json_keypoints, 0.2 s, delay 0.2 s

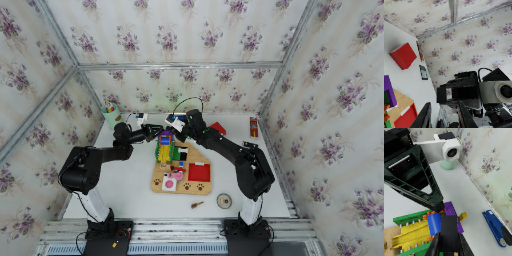R 412 37 230, 46 76 -45, 89 -41 21, 20. L 415 95 234, 37 -93 3, -28 -8 96, 32. Camera -127 -60 887, 64 -1 -77, -1 -100 0
{"right": {"points": [356.6, -54.2, 284.9, 394.3, 45.5, 226.2, 429.6, 29.2, 234.6]}, "left": {"points": [370.9, 206.6, 230.3, 407.5, 93.0, 259.1, 422.2, 97.1, 209.1]}}

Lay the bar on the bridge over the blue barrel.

{"right": {"points": [356.7, -54.3, 285.0, 403.3, 41.3, 228.5, 421.0, 33.0, 232.7]}, "left": {"points": [379.0, 189.8, 228.9, 416.4, 76.0, 256.3, 430.6, 80.6, 206.1]}}
